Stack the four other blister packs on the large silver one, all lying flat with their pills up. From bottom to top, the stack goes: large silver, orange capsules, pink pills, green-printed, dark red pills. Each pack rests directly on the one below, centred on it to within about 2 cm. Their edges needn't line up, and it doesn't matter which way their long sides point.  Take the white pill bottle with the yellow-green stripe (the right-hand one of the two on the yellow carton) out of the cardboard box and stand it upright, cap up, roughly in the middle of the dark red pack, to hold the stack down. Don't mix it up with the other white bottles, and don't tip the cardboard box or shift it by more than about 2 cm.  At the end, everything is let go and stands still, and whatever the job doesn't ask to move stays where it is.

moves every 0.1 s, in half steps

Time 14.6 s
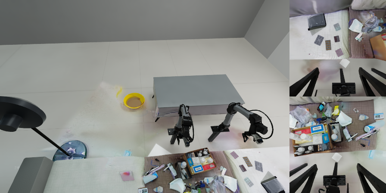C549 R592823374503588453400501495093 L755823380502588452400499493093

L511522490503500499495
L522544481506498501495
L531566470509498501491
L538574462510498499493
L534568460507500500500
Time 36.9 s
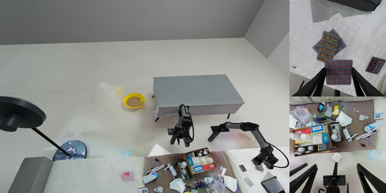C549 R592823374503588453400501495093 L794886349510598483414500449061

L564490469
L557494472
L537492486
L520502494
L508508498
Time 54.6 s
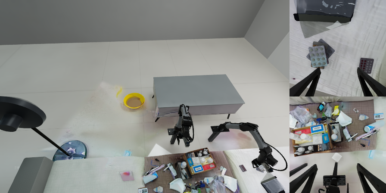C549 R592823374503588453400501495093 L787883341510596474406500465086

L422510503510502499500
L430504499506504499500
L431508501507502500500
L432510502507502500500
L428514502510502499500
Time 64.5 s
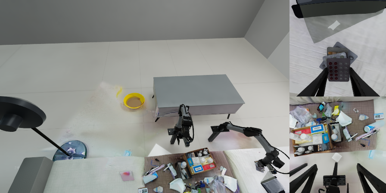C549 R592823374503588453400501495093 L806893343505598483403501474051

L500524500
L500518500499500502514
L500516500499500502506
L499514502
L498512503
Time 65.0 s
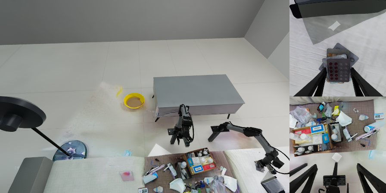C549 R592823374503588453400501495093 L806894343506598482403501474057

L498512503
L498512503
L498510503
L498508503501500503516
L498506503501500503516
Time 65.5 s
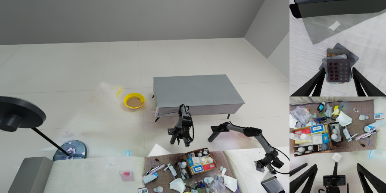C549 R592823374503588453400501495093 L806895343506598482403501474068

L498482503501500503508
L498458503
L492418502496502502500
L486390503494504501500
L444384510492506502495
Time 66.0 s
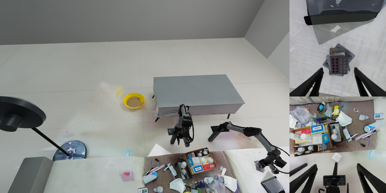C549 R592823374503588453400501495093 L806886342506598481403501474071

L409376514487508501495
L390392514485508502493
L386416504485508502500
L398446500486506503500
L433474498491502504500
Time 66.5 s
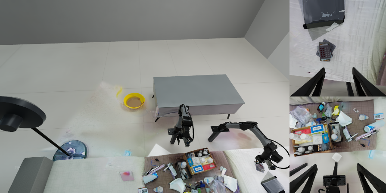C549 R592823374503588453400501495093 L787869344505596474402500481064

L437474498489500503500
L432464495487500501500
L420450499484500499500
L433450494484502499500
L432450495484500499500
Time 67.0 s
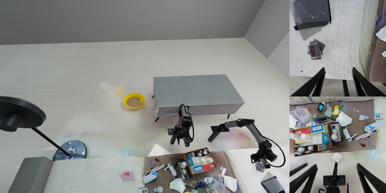C549 R592823374503588453400501495093 L774864345503595469401498484064

L433456498484500499500
L422460503487500499500
L438464501488500500500
L438458497487500499500
L434460499487498499500
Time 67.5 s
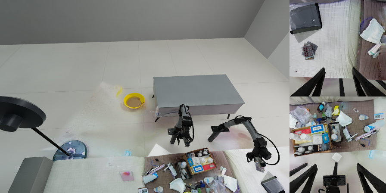C549 R592823374503588453400501495093 L761858345502593464401497487064

L425460503487498499500
L437464503487500499500
L438464501485498498500
L437466503485498498500
L428466502485498498500
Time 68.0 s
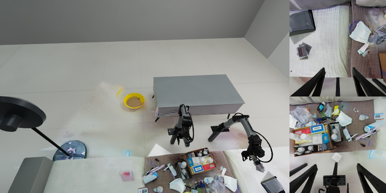C549 R592823374503588453400501495093 L746852346502591459400497490064

L439468499487498499500
L439470499487498499500
L436474500487496499500
L425472503485496498500
L438474501487498499500
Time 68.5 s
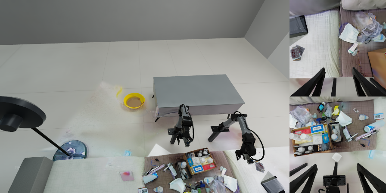C549 R592823374503588453400501495093 L730849346500589454400498495064

L441476501484496499500
L439478499484496499500
L426478501482496498500
L437478498484498499500
L440482498484496499500
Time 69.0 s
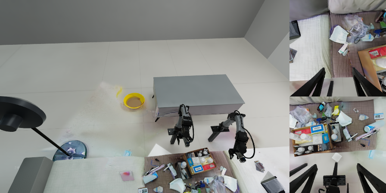C549 R592823374503588453400501495093 L716847347499587450400498498064

L440484498484494499500
L427486499482496498500
L437488498484496499500
L439492495486496500500
L436496493486494500500
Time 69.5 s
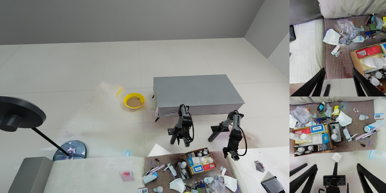C549 R592823374503588453400501495093 L701845349498583444400498500064

L425500491485496498500
L434502489487496499500
L431500485487496499500
L430492484484496499500
L418488484481496500500
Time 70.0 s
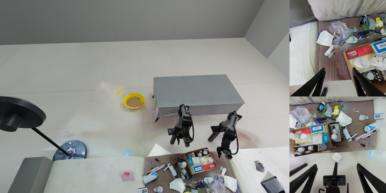C549 R592823374503588453400501495093 L687846350498580440400500503064

L432492488485496502500
L432494488486496500500
L430494487486496500500
L418492484483496501500
L431496490486496500500
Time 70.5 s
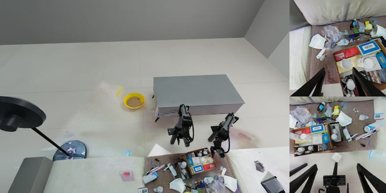C549 R592823374503588453400501495093 L671846350496576435400500506064

L432498492487496499500
L430498491487494499500
L424496490487496499500
L439502495491496499500
L452510498495494497500
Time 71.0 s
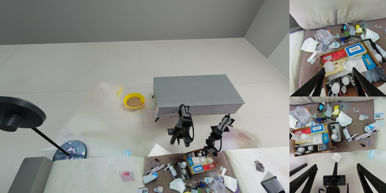C549 R592823374503588453400501495093 L656845350494572431400499508064

L463512498496492495500
L465512495498492496500
L472516499498494496500
L476516501499496494500
L483514501499496494500
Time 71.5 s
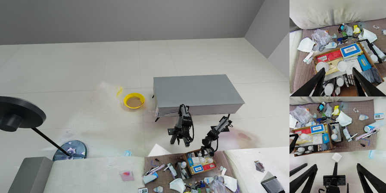C549 R592823374503588453400501495093 L649846350494572430400499507064

L488516497498494496500
L492522497498494496500
L494526499498494496500
L492532497498496496500
L490534496499496494500
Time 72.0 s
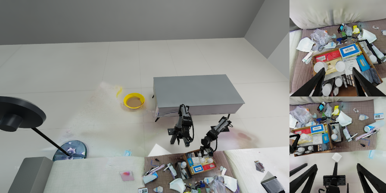C549 R592823374503588453400501495093 L648847350495571430400499506064

L492532497499496494500
L493524496
L493518496
L495516497
L495516497
L495516497
L495516497
L495516497
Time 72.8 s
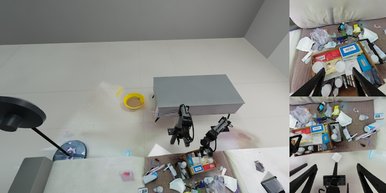C549 R592823374503588453400501495093 L648848350496571430400500506064

L495516497
L498514496
L499508497
hold
hold
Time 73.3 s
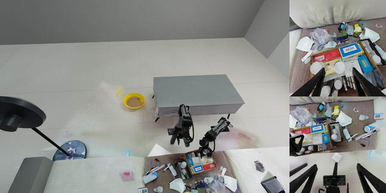C549 R592823374503588453400501495093 L647850350498571430400501505064

hold
L499508497
L499518494
L501532491
L500540488
L499540487
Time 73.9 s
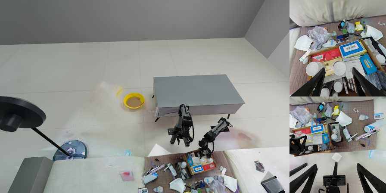C549 R592823374503588453400501495093 L647856349498571430400502505064

L496536488
L496524488
L497522489
L499518490
L501520491
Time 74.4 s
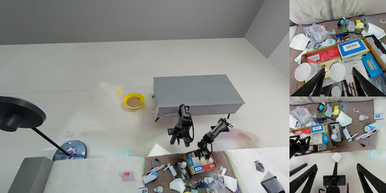C549 R592823374503588453400501495093 L646861349498571430400502505064

L503520492
L503516492
L504516493
L500514496
L499510497
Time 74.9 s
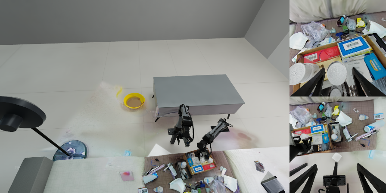C549 R592823374503588453400501495093 L646865349498571429400501505064

L499506497
L501506498
L501504498
L501504498
L503504499
L504504498
L504504498
L503504499
L503504499
L503504499
L503504499
L503504499
L503504499
L507504497500502500495
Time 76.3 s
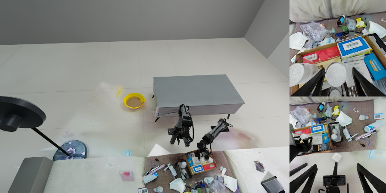C549 R592823374503588453400501495093 L646865348497571429400501505063

L508504495500502500495
L508500495500502500490
L504488493499502502490
L504486493499502502490
L504486493499502502490
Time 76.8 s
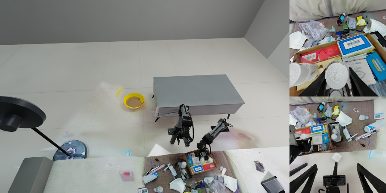C549 R592823374503588453400501495093 L646867349498571430400502505046

L504486493499502502490
L504486493499500502490
L504486493501500503490
L504486493501500503490
L504486493501500503490
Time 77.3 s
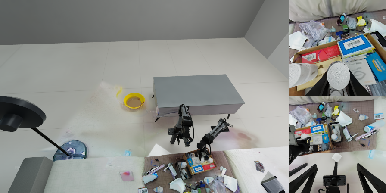C549 R592823374503588453400501495093 L646867349498571429400502505035

L504486493501502503495
L503486495501502503495
L503468495499502502495
L504448498499502502505
L503418507
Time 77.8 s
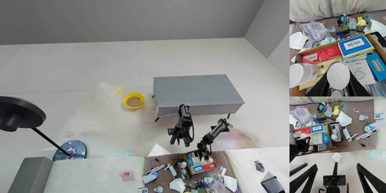C549 R592823374503588453400501495093 L646865348498571430400502505035

L503394518
L513376539
L527368559
L555386558
L581398548
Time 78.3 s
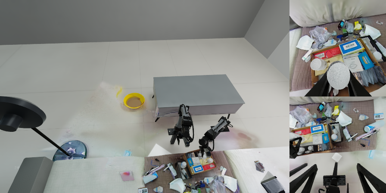C549 R592823374503588453400501495093 L649850354498572430400503506035

L596418534
L604444518
L598464505498498503500
L592474501
L557472500496504507500
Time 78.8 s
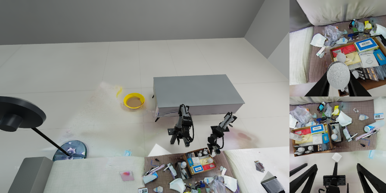C549 R592823374503588453400501495093 L669846357503573432400505502035

L554468501494504510500
L558464498491504511500
L578470499492502509500
L558464498492502509500
L554466496491502511500
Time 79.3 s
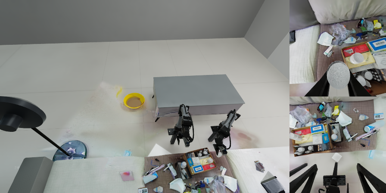C549 R592823374503588453400501495093 L684846356504573432400505500035

L555472495491504511500
L575484497493502507500
L557474496493502507500
L551472494490504508500
L552476492489506510500
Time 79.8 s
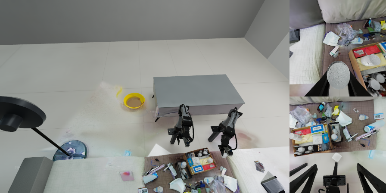C549 R592823374503588453400501495093 L697848355505574433400504497035

L573486494490504508500
L554478494491504506500
L547474492489506507500
L549478490489506507500
L569486491490504508500
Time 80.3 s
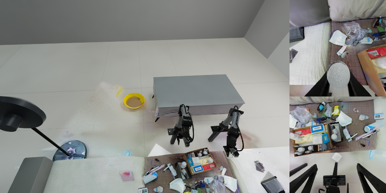C549 R592823374503588453400501495093 L712852354507574434400504494035

L550480491489504507500
L546476491487506506500
L550478489487508506500
L566482489489506507500
L550478489487504506500
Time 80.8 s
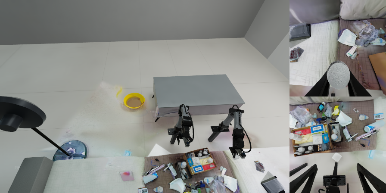C549 R592823374503588453400501495093 L728855353509575435401503489035

L542478489488508504500
L548478488486508503500
L567482488486506503500
L549478490486506503500
L542476489486508503500
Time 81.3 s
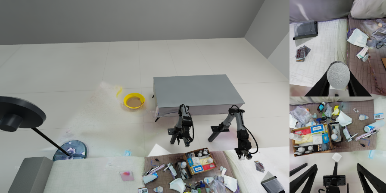C549 R592823374503588453400501495093 L741858352511576435401503487035

L547476485483510504500
L564482484486506503500
L549482486487506501500
L542486482487508501500
L548494480489510503500
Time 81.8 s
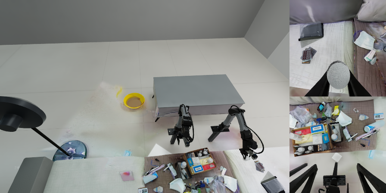C549 R592823374503588453400501495093 L752858351511574434401501485035

L568500479490508501500
L548496483490506501500
L543492480490508501500
L548488476487510501500
L568492474487508501500
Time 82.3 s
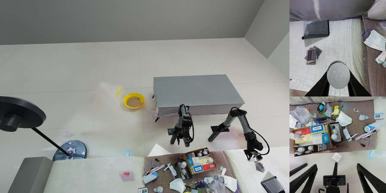C549 R592823374503588453400501495093 L767864350512576436402500482035

L554482475487506499500
L550472470485508498500
L555468466483510497500
L573472463482508498500
L557474472485506498500
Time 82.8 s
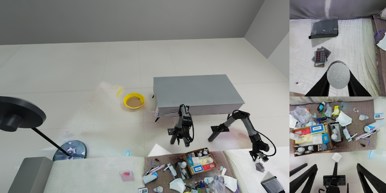C549 R592823374503588453400501495093 L782867349513576436402499479035

L553478472485508498500
L554476470485508498500
L572476465483508497500
L557476472486506496500
L555482473486508496500
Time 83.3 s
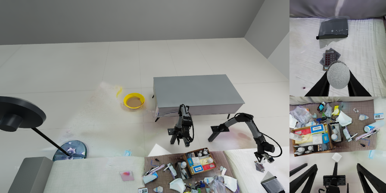C549 R592823374503588453400501495093 L795870347515576436403499476035

L554486470486508496500
L560490469486508496500
L552506474486506496500
L534512476486506496500
L518512476486508496500
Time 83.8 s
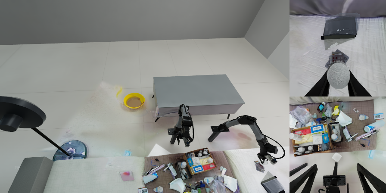C549 R592823374503588453400501495093 L805876346515576436403499475035

L509502478486508496500
L503504483488508497500
L501506487488508497500
L499508487489508498500
L497508489491508499500
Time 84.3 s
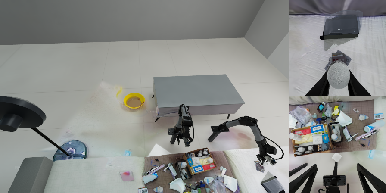C549 R592823374503588453400501495093 L806881345516574435403500476035

L497504489489506498500
L497502489489506498500
L497504489489506498500
L499502487491506499500
L499498487491506499500
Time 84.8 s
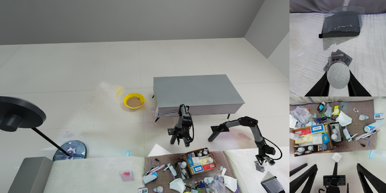C549 R592823374503588453400501495093 L806884345516574435403500476036

L497492489491506499500
L497488489491506499500
L496488491491506499500
L496488491491506499500
L496488491493506500500
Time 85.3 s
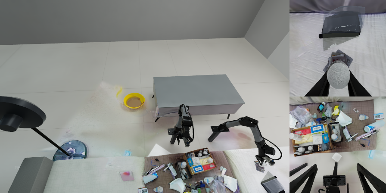C549 R592823374503588453400501495093 L806884344516574434403500476036

L496488491493506500500
L496488491493506500500
L496488491493506500500
L496488491493506500500
L496488491493506500500
L498488492493506500500
L500490493493504500500
L500492496
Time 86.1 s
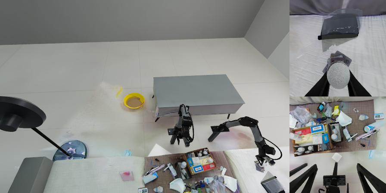C549 R592823374503588453400501495093 L806884344515572432402499478036

L499494497
L498496499
hold
hold
L499506502
L499514502
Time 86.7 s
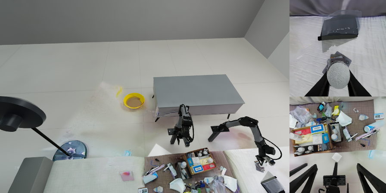C549 R592823374503588453400501495093 L806884343514572432402499478036

L499518502
L500520500
L502520501
L502518501
L501510498
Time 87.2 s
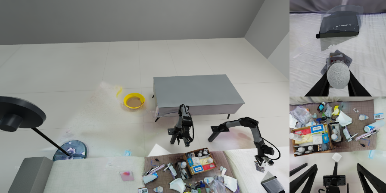C549 R592823374503588453400501495093 L805887344514572432402499478036

L501506498
L500504500500502500514
L500506500500502500505
L500506500
L499506502
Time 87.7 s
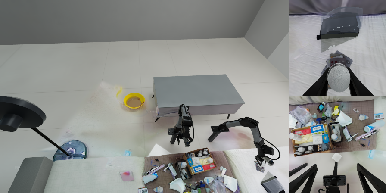C549 R592823374503588453400501495093 L806887343514570430402499479041

L499508502
L499508502
L498508503
L498506503503500502523
L498504503503500502522
L497490508503500502512
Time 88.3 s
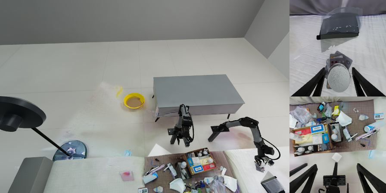C549 R592823374503588453400501495093 L806887343514570430402499479062

L497476512
L494450520
L496424526
L495390527
L495370527496500495500
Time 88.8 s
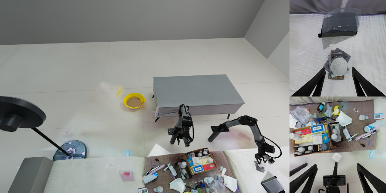C549 R592823374503588453400501495093 L805883347513573433402497479063

L493376526
L490394527
L489422526
L489440526
L490458520
